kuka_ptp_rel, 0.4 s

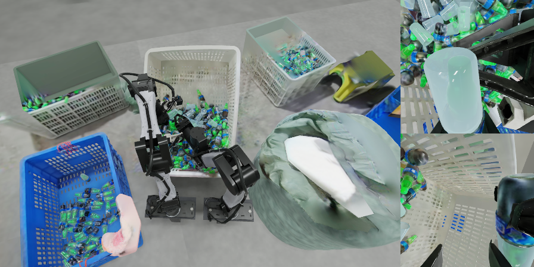R joints 34 93 32 59 0 -107, 369 122 502, 82 57 -3, -14 25 96, 44. L joints 16 104 106 -90 16 76, 338 177 521, 12 -24 -96, -87 -49 1, 31. Camera -173 14 1304, 50 0 -87, 4 -100 2

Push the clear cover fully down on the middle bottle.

R: PTP_REL {A1 0.35, A2 -0.04, A3 0.21, A4 -0.32, A5 0.45, A6 -0.29}
R: GRIP(45.1)
L: PTP_REL {A1 0.10, A2 0.02, A3 0.04, A4 -0.05, A5 -0.34, A6 0.03}
L: GRIP(29.0)
